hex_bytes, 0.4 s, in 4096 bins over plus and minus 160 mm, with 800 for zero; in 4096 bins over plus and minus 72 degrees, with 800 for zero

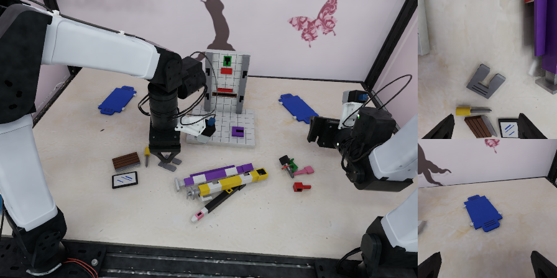R 335 448 546, 3 27 96, 99 10 -6, 94. L -91 474 462, -5 99 10, 9 11 -99, 68. Camera 543, 2 69 72, 100 -3 0

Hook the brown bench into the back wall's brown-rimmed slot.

8008008008008008000006487B57D087D8293911A7
